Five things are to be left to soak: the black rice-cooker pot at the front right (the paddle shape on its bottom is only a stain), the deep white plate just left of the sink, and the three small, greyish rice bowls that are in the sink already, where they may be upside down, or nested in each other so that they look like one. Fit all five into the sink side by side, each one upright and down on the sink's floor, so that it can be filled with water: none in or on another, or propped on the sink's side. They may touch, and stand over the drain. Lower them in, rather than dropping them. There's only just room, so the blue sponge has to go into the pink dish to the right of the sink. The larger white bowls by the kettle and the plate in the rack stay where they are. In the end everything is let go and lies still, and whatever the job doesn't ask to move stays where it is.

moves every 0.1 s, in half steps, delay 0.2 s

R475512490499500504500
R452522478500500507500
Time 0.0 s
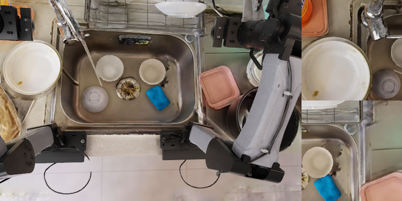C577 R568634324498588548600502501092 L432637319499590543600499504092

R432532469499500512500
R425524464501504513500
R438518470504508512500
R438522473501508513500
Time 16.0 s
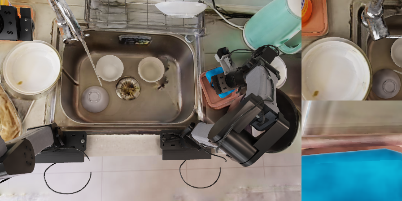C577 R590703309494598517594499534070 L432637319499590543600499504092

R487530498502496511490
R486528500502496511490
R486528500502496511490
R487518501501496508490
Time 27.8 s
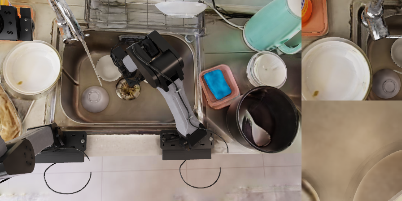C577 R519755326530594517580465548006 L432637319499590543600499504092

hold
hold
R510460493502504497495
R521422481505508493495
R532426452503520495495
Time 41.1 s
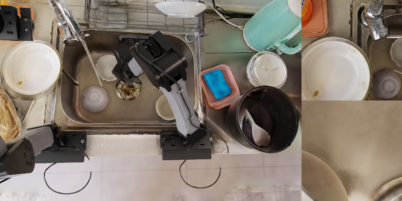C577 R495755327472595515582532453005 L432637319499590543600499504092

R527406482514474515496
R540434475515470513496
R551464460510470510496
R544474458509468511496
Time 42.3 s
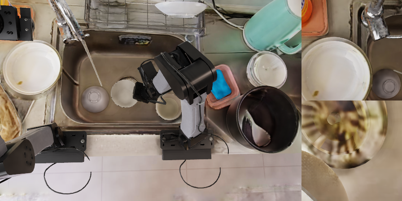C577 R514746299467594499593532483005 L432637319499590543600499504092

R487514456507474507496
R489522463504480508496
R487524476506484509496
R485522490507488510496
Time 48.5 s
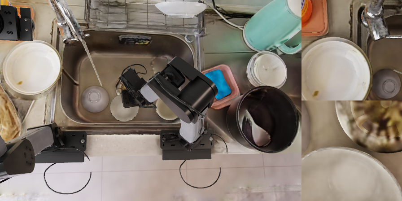C577 R503738295475597504595524521040 L432637319499590543600499504092

R449458510514478480540
R443458511514476483533
R439460506516474482513
R450472494515474476507
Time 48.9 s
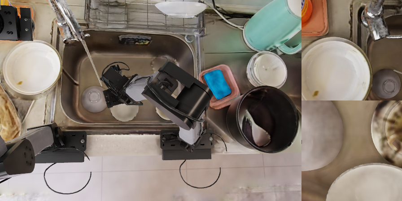C577 R491732297479597509593517532082 L432637319499590543600499504092

R454478489514476473500
R459482485513480478500
R469486488513486482500
R478488489512492484500
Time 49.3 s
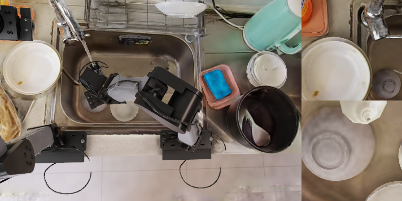C577 R478727297483597515589509545092 L432637319499590543600499504092

R480490493512494486500
R485492497510496490500
R492502501507500493500
R498510503505502493500
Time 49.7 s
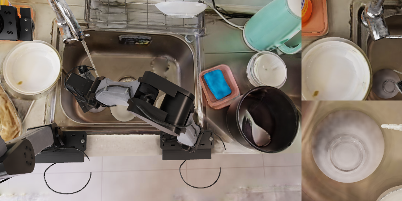C577 R472725295486597519586502551092 L432637319499590543600499504092

R497516505503502495500
R494516505
R488512506504500501500
R484510508505500503500
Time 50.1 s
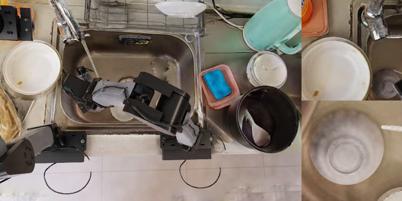C577 R472727295489597519586499551092 L432637319499590543600499504092

R483504507505500503500
R481500509507500505500
R481496509505500506500
R480494511505500506500
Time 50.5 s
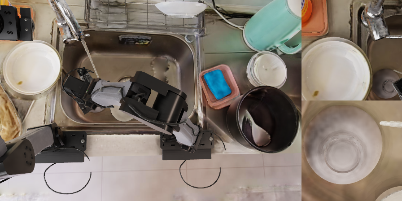C577 R473729295491598519586498551092 L432637319499590543600499504092

R481494509505500506500
R481494509505500506500
R481494509505500506500
R481494509505500506500
R481494509505500506500
R483496507507500505500
R487496505505500503500
R493500503
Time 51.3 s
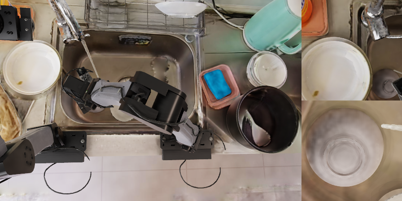C577 R472729296490598520586499551092 L432637319499590543600499504092

hold
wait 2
R502530511495498504500
R507556522489496505500
R508556520488496506500
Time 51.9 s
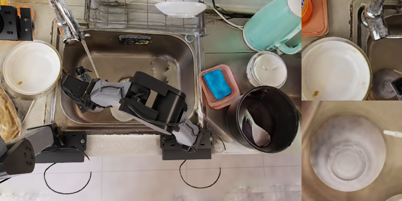C577 R471729296488597521586499551092 L432637319499590543600499504092

R502566518492498504500
R490566510497498505500
R489556505
R480548493500498503500
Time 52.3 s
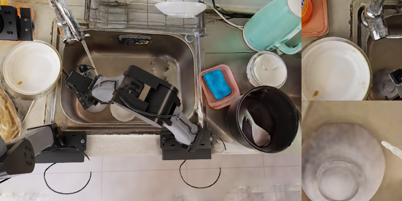C577 R471736300488597519587501550092 L432637319499590543600499504092

R470532491505496503500
R465530487508496503500
R479522488
R491522496
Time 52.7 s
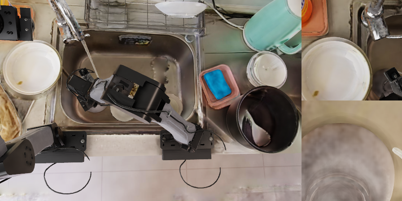C577 R469746299489597519586500551092 L432637319499590543600499504092

R497520505
R494522508
R498522506
R498514506
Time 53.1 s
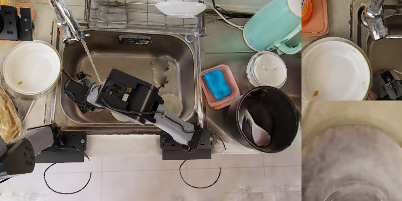C577 R467750298488597521585499552092 L432637319499590543600499504092

R498512506
R498514506
R500518507
R501518506
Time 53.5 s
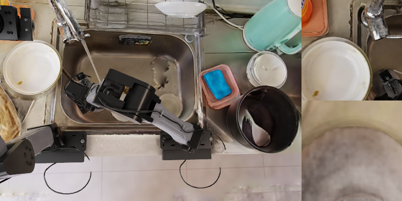C577 R467752298488597521585499552092 L432637319499590543600499504092

R500514503
R502510501
R503512500496502499460
R503512500496502499460
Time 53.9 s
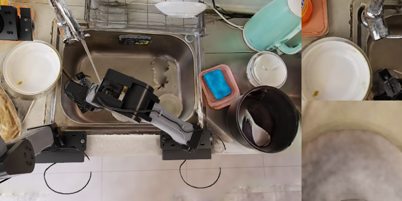C577 R467753299489597523586498552092 L432637319499590543600499504092

R503510500496502499460
R507510497496502499460
R508512496496500499460
R510512497
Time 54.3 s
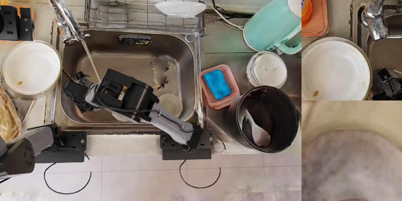C577 R466753300488597523586498552091 L432637319499590543600499504092

R508512496
R510512497
R508510496
R508512496
R508510496
R510510497
R508512496
R508510496
R510512497
R510512497
R508512496
R508512496
R510480497493502503490
R508450499494502505490
R508424499494502508490
R499406502490502525490 L513514495501494488460
R482396512489504544490 L524526490505488476460
R481402516485504556490 L539544483502484462466
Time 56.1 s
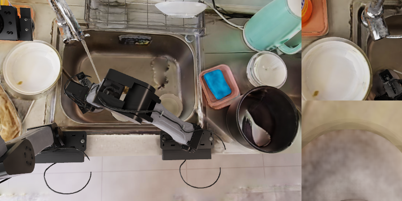C577 R467751299488597522586499552091 L432637319499590543600499504083

R478410517483504562490 L549544483506480453487
R474410513483502566490 L552538485507476449493
R466404513484502572490 L551536487505474447500
R464396513486502576490 L548530488504476446500
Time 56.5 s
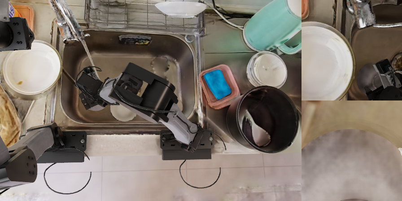C577 R471742300473595516587517546091 L437646315510592539598485511041

R464390513486500578490 L545526488502476445500
R467384511488500580490 L546524486502476442500
R470380511489500581490 L549524483500478441500
R477374508491500579490 L553526481500478441500
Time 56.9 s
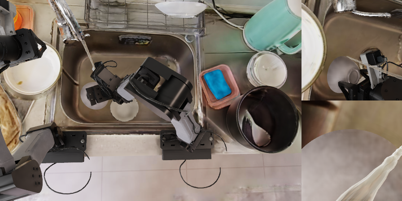C577 R473735301451587509582542539091 L443653311526588539590463524040

R484368506492500580490 L554526479502480442500
R491360506495498580490 L555526478502480442500
R498354506498498579490 L554524479503480441500
R504350512499496578490 L547520482503480441500
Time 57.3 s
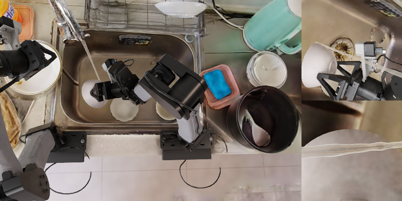C577 R477727301431572507571565528091 L449660306543581539574443536040

R510348514500494576490 L544518482501482440500
R517346514500492573490 L538512485503484441500
R524346507499488570490 L536510484503486441500
R514368498504484557490 L530500489505490455500
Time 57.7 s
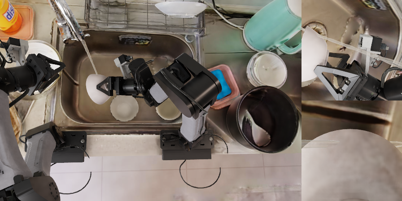C577 R482716304416553508554582517091 L455667301558570543553428546040

R517374490503482554490 L528498488506490457500
R523378482503482551490 L528498488506490457500
R519396477504482542490 L523498489504492463500
R521398481505484541490 L523498492503492465500
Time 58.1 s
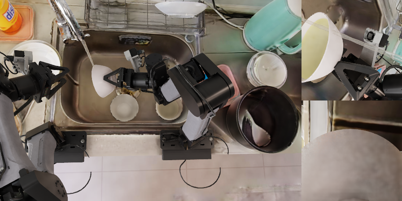C577 R487704307407535509536593510091 L458670299567558546534420550040

R519398479507482539490 L521498495503492465500
R518412478508482533490 L519498494501492471500
R517420480511484530490 L527498504501494478500
R513428478510484527490 L531494512503496485500
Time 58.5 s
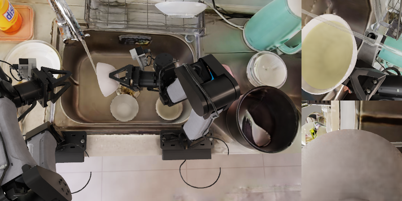C577 R490696307403523507523597504091 L460673297572550548521418553040

R515434476510486524490 L533494516505498486500
R513442478511486520490 L526494516502496487500
R509452477513486516490 L514494515501496488500
R506458477512486514490 L507492510500496490500
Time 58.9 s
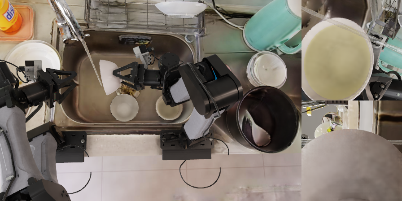C577 R492691307401516506516599501091 L463674298573547550518417552040

R504468481512490511490 L504494505500498493500
R503478485509492509490 L504496501500500493500
R504484488507494505490 L506496499502502494500
R504490491503496502490 L507496497502502494500
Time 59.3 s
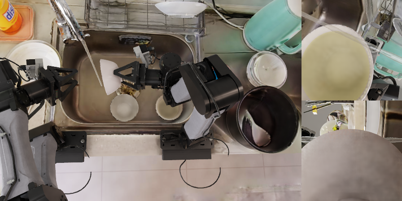C577 R492690307401513505513599501091 L464673300573545551515416553040

R502494494502496501490 L507496497503502495500
R502496494 L507496497503502495500
R503492495 L507496497502502494500
R503490495505496503490 L507496497502502494500
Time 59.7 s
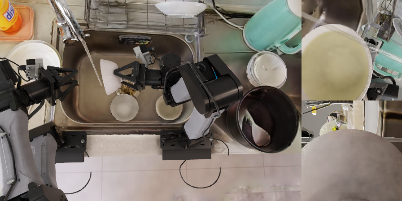C577 R492690307401514505514599499091 L464673300573545551515416553040

R503488495507496505490 L507496497502502494500
R502488494507496505490 L507496497502502494500
R502486494507496505490 L507496497502502494500
R502482494508496506490 L507496497502502494500
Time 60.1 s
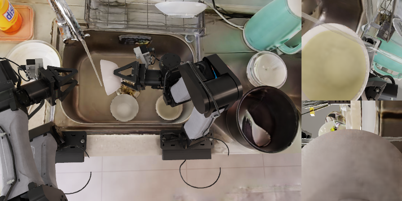C577 R493691307401515505515599498091 L464673300573545551515416553040

R502480494508496506490 L507496497502502494500
R502480494509496504490 L507496497502502494500
R502480494511494505490 L507496497
R503480495511494505490 L507496497
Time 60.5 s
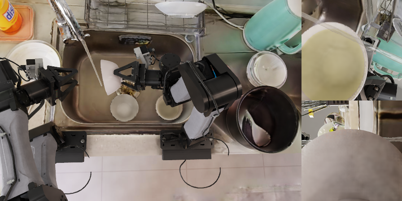C577 R493692307401515506515599497091 L464673300573545551515416553040

R503480495511494505490 L506496499
R502480494511494505490 L503496500
R501480491511494505490 L504498498
R501480491511494505490 L504498498
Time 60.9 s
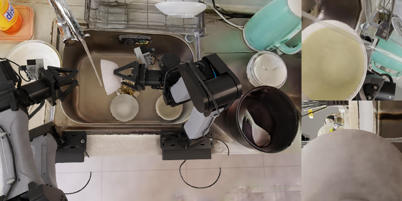C577 R493692308401515506515599497091 L464673300574544551514416553040

R502480494511494505490 L504498498
R502480494511494505490 L503498500
R502480494511494505490 L503498500
R503480492511494505490 L504498498
R502480494511494505490 L504498498
R502480494511494505490 L504498498
R502480494511494505490 L521502512497512490500
R502480494511494505490 L539508525494524481500
R502480494511494505490 L558506543493532478500
R501480491511494505490 L562500558492534477500
R501480491510494507490 L541488549502522484500
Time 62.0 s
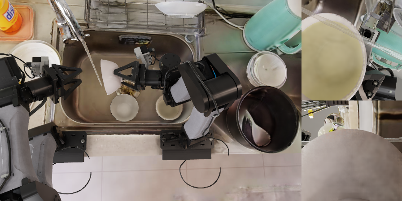C577 R493692308401515506515599497091 L468674301579542544514417554040

R500480493508494506490 L537482551505518489500
R500482493508494506490 L541476553509518491500
R502482494508496506490 L535478547507516493500
R502484494508496503490 L532492535505508496500
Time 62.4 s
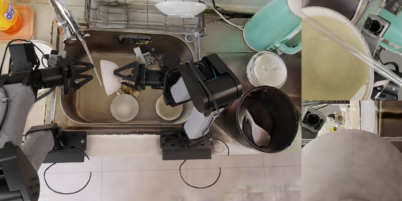C577 R493691307401515505515599498091 L476677306588538529515420558040

R501484496508496503490 L526498526
R501484496507496505490 L528508520503500502500
R502486494507496505490 L521520515
R502486494505496503490 L516520519498494506500
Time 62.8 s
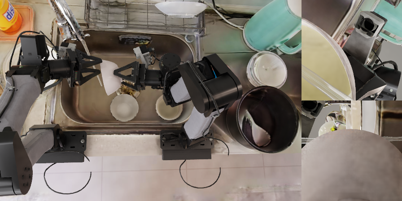C577 R493691307401514505514599499091 L482677310591535523517419556040

R502486494505496503490 L512520521498494506500
R501486496505496503490 L512516521501494506500
R501486496505496503490 L511516520501494506500
R501486496505496503490 L506514516501494506460
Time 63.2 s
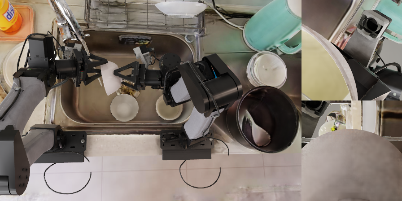C577 R493691307401514505514599499091 L485678310591535522517419557040

R501486496505496503490 L501512516501494506460
R501486496505496503490 L498512513501494506481
R503492492506496502460 L498500506500498500494
R501492491506496502460 L498500506500498500495
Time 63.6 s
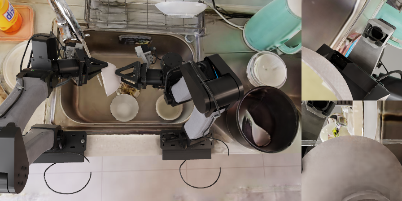C577 R494690308401514506514599498070 L486680312590537524518419556006

R501492491506496502460 L498502506500498500495
R501492491506496502490 L498496506502498501495
R501494491506496502490 L497490505504498501495
R501494491506496502490 L497492505
R500494490506496502490 L497492505
R500494490506496502490 L499492504
R501494491506496502490 L499492504
R501494491506496502490 L499492504
R501494491506496502490 L499492504
R500494490506496502490 L499492504
R500494490506496502490 L498492506
R500494490506496502490 L497492505
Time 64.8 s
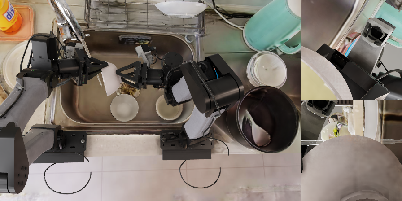C577 R494690308401513506513599498069 L486680312590537524518419556006

R501494491506496502490 L498492506
R500494490506496502490 L499492504
R500494490506496502490 L499492504
R500494490506496502490 L498492506
R500494490506496502524 L497492505
R500494490506496502524 L498492506
R500494493506496502522 L499492504
L499492504
R500506500494502498500 L498492506
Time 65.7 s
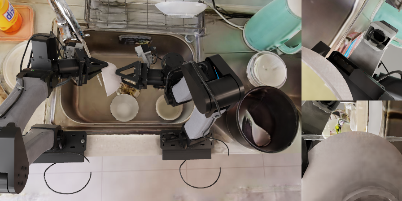C577 R494689307401512504512599503091 L486680312590536524518419556006

R500508503492504497500 L498492506
R528504495492502497500 L498492506
R555498488491498499500 L498492506
R572498492490500497500 L496498495507498510495
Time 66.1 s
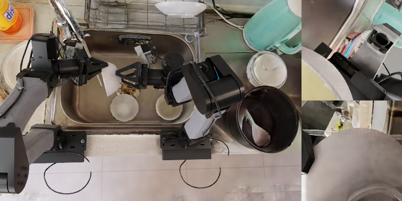C577 R494688306401511502511599506092 L486680312590536524518419556006

R573502498487500498500 L495504487513496519495
R563516498481506489500 L489528480513490534495
R557522503479514481500 L485552477509486543495
R544528497479524471500 L480570483503480551495
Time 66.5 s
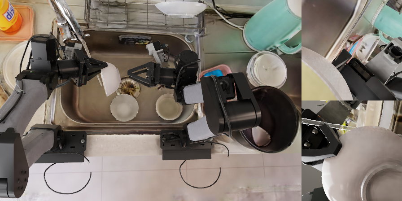C577 R504683307401509505510598514092 L485680311588539527520418554006

R538538485477530464500 L475578490499476556495
R530548482474534457460 L472572498503474558495
R530556482472536453460 L470566504503472558495
R535556488471538448475 L468566507502470560495
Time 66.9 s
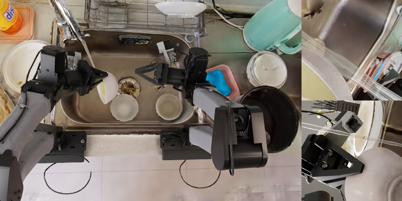C577 R510680308403517515520596520082 L485690306576557531535424555006

R543550494472538446500 L466568510499470560495
R556548491472536443500 L467560518502468563495
R566542493474534440500 L469554527504468564495
R578538487474528437500 L468548528504468564495
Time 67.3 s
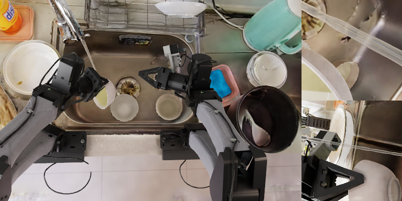C577 R514681307411535530541589517048 L485700303556576533551437558006

R588538476472522436500 L466540537505468562495
R602534467469520436500 L466532545504468560495
R607530456468516438500 L466534545504470557495
R585528453469512451500 L468522538505476545495
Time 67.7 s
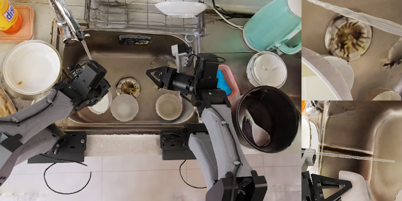C577 R523681309427555540564576512048 L483712301529591531563458565006

R583522446468508455500 L463522535501478540495
R586516441468508458500 L460522533497478539495
R595506442470510459500 L458528532491480540495
R593502438470508459500 L457530526488482541495
